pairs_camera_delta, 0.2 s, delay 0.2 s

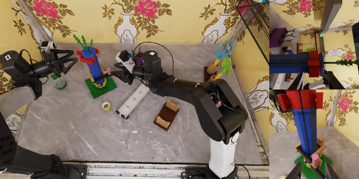R -88 -90 676, -94 -16 31, 29 -85 44, 39. L -247 -130 596, 87 -43 22, 2 -41 -91, 41. Camera 726, -2 -49 -87

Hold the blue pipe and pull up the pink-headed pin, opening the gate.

R: position x=-20 y=+1 z=+22 rotation rx=-1.6 ry=+0.9 rz=-0.4 grip=-3 | L: position x=+11 y=-12 z=+9 rotation rx=-0.2 ry=-1.1 rz=-1.8 grip=-1
